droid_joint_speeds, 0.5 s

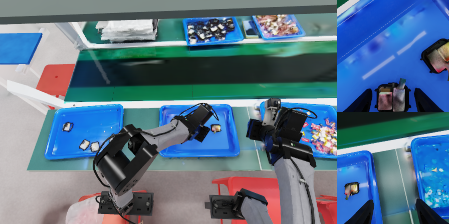R joints -19 58 43 -36 -5 -7, 277 -286 141, 62 -10 -78, -16 -99 -1, 62. L joints -45 106 62 -18 -4 -10, 311 -71 20, 38 -27 -89, -57 -82 1, 62. Camera 6 18 772, 46 5 -89, 3 -100 -4

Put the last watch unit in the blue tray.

[0.00, 0.00, 0.00, 0.00, 0.00, 0.00, 0.31, 0.01, -0.07, 0.04, -0.19, -0.01, 0.00, 0.32]
